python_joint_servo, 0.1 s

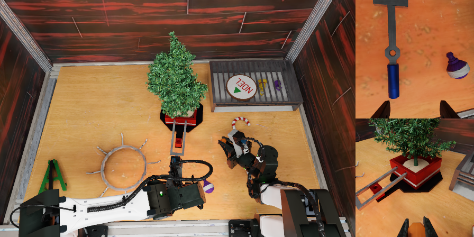R joints 4 81 7 54 -38 -12, 301 -203 109, 75 61 -26, 63 -77 -1, 16. L joints -76 98 68 -42 -20 -70, 139 -43 103, 40 -20 -90, -11 -98 17, 51. Camera -20 -46 924, 46 0 -89, -2 -100 -2
right.servo_j([0.065, 1.414, 0.129, 0.945, -0.671, -0.208])
right.gripper.move(0.016)
left.servo_j([-1.332, 1.702, 1.183, -0.733, -0.353, -1.216])
left.gripper.move(0.051)

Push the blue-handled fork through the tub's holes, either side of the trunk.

right.gripper.move(0.000)
left.servo_j([-1.331, 1.760, 1.177, -0.817, -0.359, -1.204])
left.gripper.move(0.050)
